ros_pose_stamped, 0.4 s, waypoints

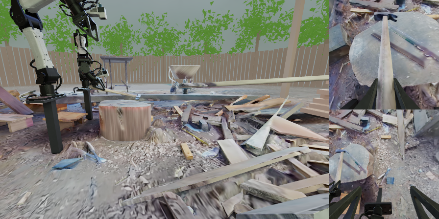R 278 -323 588, 48 -2 -88, -2 -100 2, 94. L 213 26 307, 66 13 -74, 4 -99 -13, 29. Camera 523 -1158 404, 12 97 -22, 99 -12 0
right_pose: {position: {x: 0.2776, y: -0.3229, z: 0.5885}, orientation: {x: 0.969, y: -0.007, z: 0.245, w: 0.011}}
right_gripper: {position: 0.0940}
left_pose: {position: {x: 0.2133, y: 0.0259, z: 0.3069}, orientation: {x: -0.932, y: 0.005, z: -0.355, w: 0.070}}
left_gripper: {position: 0.0288}

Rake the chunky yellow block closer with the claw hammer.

right_pose: {position: {x: 0.2775, y: -0.3228, z: 0.5886}, orientation: {x: 0.969, y: -0.007, z: 0.245, w: 0.011}}
left_pose: {position: {x: 0.2208, y: 0.0035, z: 0.2836}, orientation: {x: -0.894, y: -0.064, z: -0.441, w: 0.041}}
left_gripper: {position: 0.0000}
